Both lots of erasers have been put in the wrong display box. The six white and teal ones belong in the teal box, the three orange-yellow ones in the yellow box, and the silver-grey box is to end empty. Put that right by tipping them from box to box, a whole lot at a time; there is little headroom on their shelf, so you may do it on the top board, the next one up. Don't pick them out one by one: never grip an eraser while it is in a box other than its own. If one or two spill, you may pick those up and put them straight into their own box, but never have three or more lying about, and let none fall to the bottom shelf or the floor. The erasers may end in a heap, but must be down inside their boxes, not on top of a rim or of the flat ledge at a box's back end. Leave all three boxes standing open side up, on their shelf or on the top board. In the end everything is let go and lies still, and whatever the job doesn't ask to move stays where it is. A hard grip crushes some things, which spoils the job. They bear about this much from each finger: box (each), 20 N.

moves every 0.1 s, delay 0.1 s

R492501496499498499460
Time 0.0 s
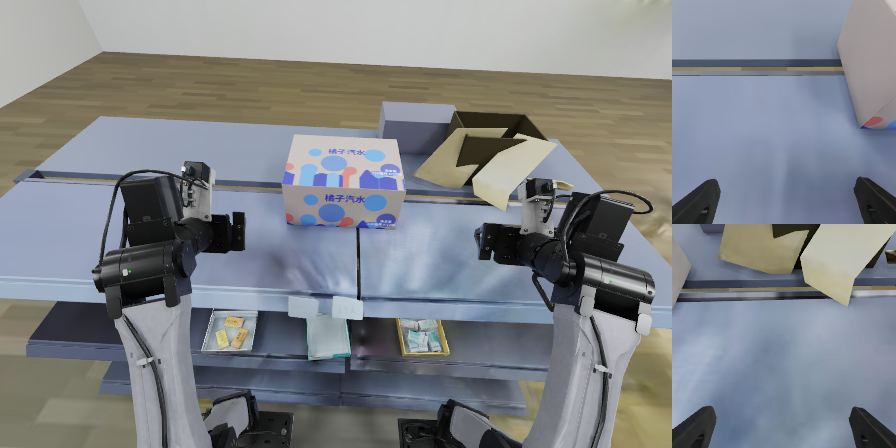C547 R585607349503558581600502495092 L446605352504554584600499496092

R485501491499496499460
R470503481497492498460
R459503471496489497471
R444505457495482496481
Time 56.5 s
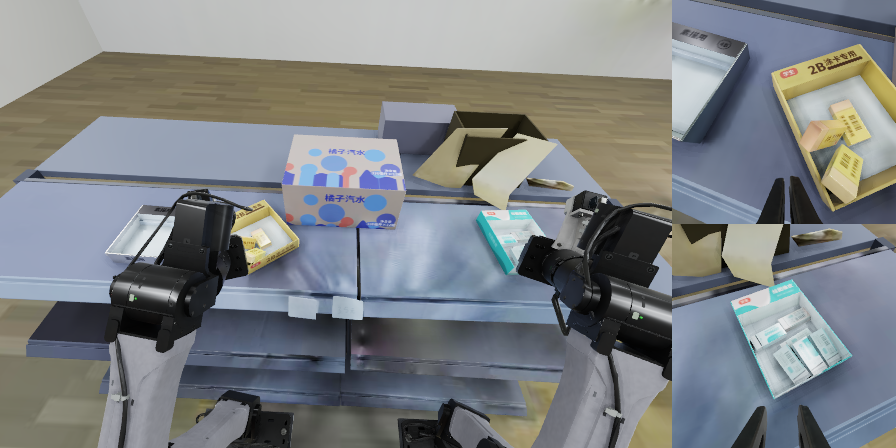C547 R595602334532559574592500460023 L448612338477564573596500529006

L500495504
L501496504
L502496503
L501496502
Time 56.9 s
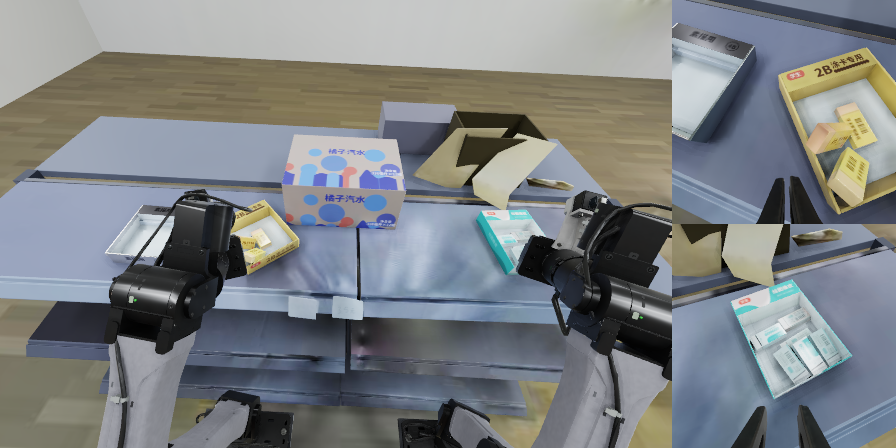C547 R595602334532559574592500460023 L447611339476563574595501530006

L501497501
L501497500
L502497500
L501498500
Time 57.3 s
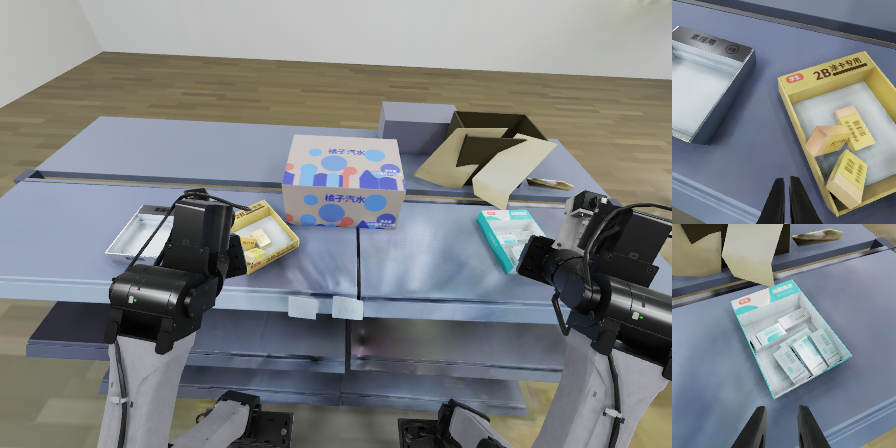C547 R595602334532559574592500460023 L447611339476562575595500530006

hold
hold
hold
L509509493
L518517487
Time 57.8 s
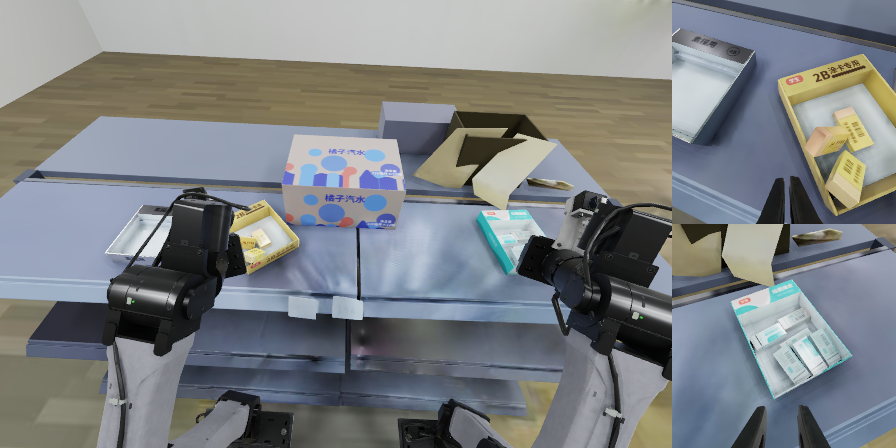C547 R595602334532559574592500460023 L448610339477562575595500530006

L519525487
L509528487498496501500
L497525490498492502500
L493522492498493502500
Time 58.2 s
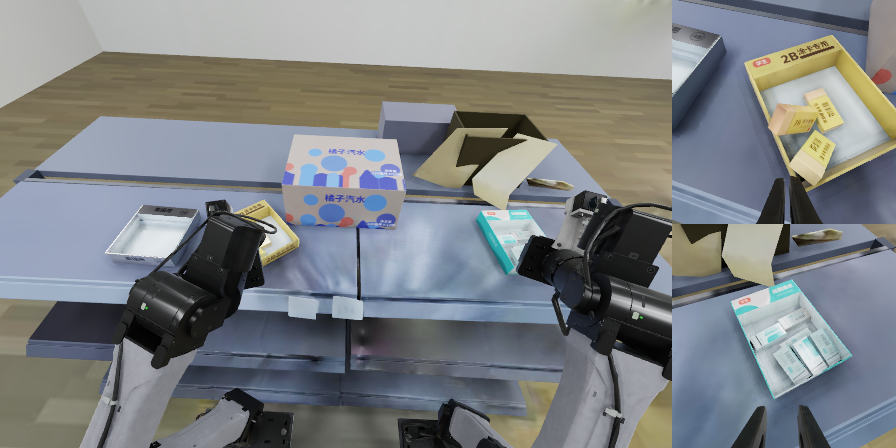C547 R595602334532559574592500460023 L456615337482561577597498525006

L494515496498495502500
L495511499498496502500
L500507506498497502500
L503507511498498502500
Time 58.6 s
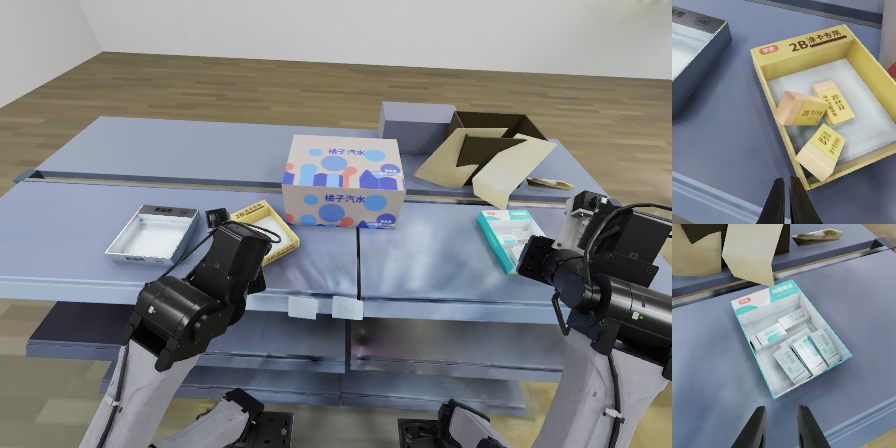C547 R595602334532559574592500460023 L455618336479561576596497529006

L505506515498499503500
L507506519498499503500
L507505520499499502500
L507503520
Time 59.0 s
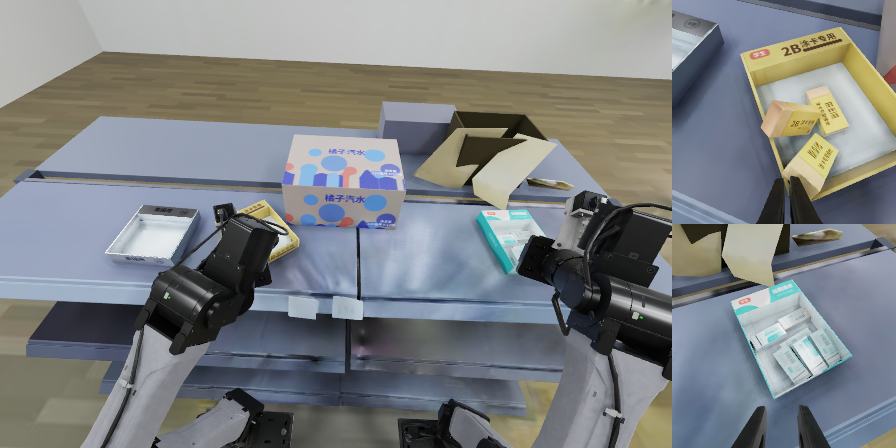C547 R595602334532559574592500460023 L458619341478562575596498529006

L502502517
L499501515
L491501512
L488502511
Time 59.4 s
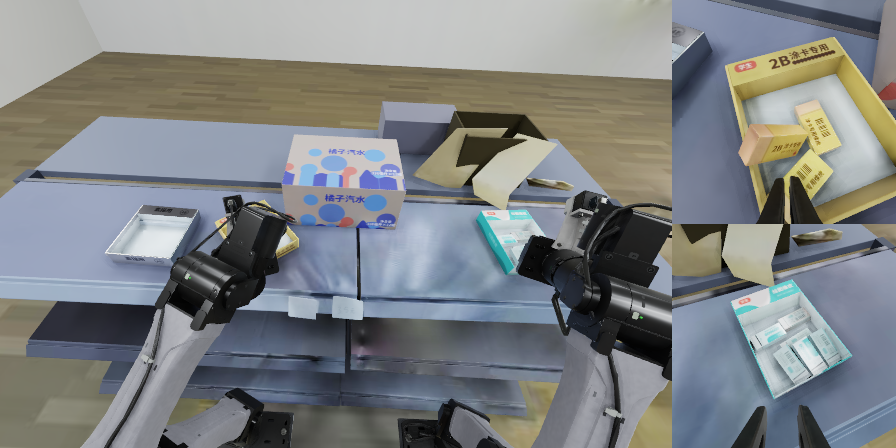C547 R595602334532559574592500460023 L458619347476562575595498532006

L487502511498502502500
L490504513497504502500
L494506516497505502500
L495506519497506502500
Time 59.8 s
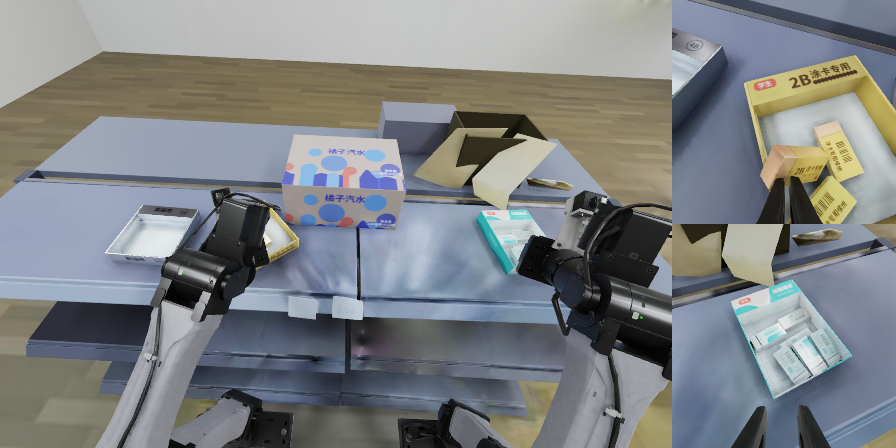C547 R595602334532559574592500460023 L452619350474561575594498534006

L497506521497506501500
L497505521498505501500
L500504517498505501500
L501501513499505501500
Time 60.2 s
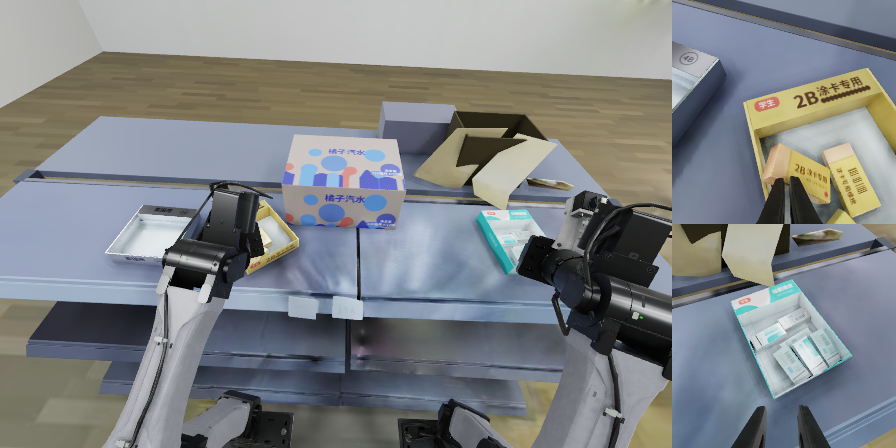C547 R595602334532559574592500460023 L450620355474562574594499533006

L503494507499504501500
L503488503500504500500
L505482497500504500500
L506483491497504501500
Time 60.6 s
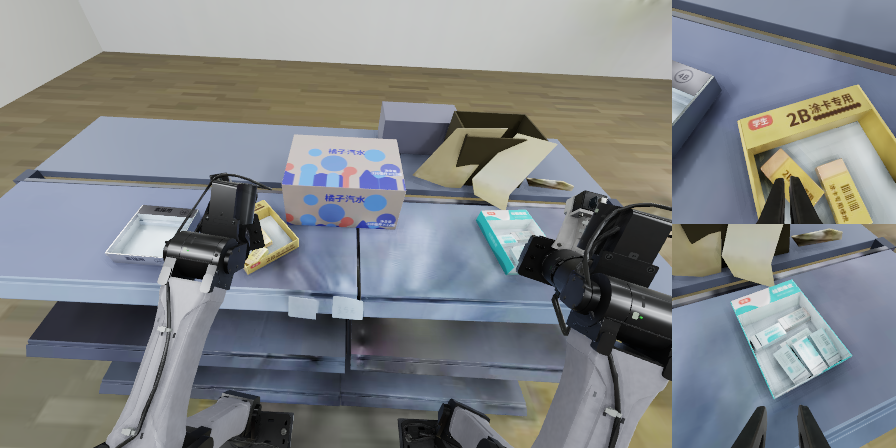C547 R595602334532559574592500460023 L450616358476560576595498532006

L512485479497514501518
L517489469496524502518
L521495463496529503510
L522491461499530503500
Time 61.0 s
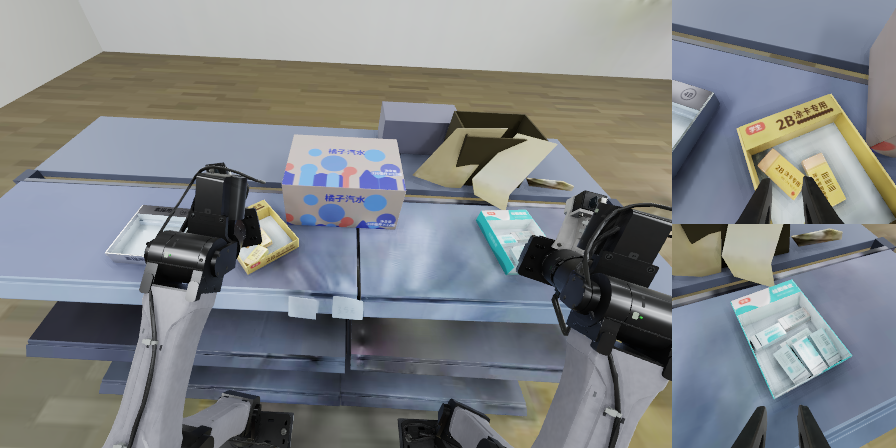C547 R595602334532559574592500460023 L453609354484558580598497521023

L522493467500527503500
L520497475499523503500
L516504485497517502500
L512507490496512502500
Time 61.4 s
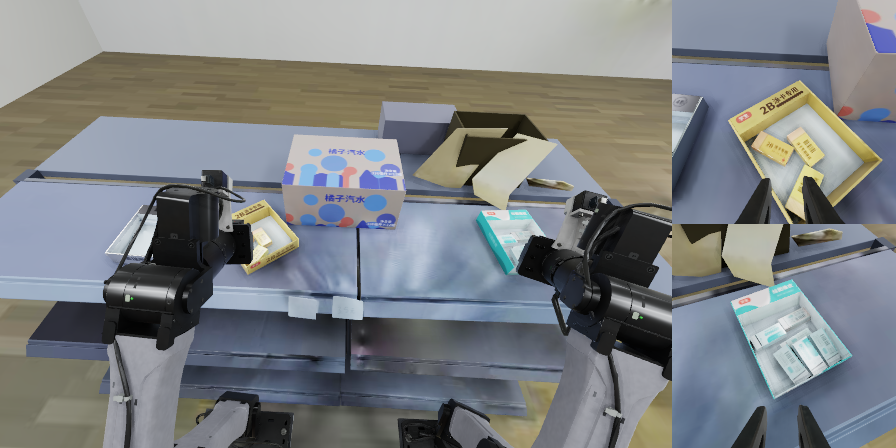C547 R595602334532559574592500460023 L456604345501554584600499500023

L509508493496508501500
L506507493496506501500
L505507493496504501500
L504507493496504501500
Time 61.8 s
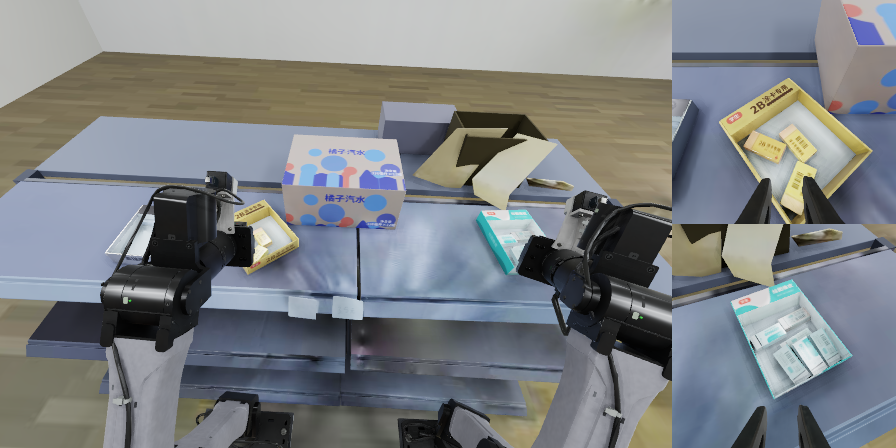C547 R595602334532559574592500460023 L458604345504555584600499496023

L503505494497503500500
L502503496
L501501497
hold
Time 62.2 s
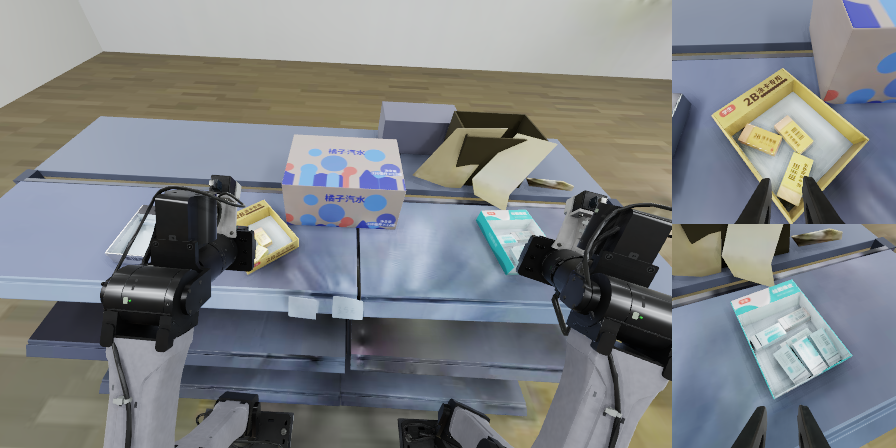C547 R595602334532559574592500460023 L459606343506558582600499492023

hold
hold
hold
hold
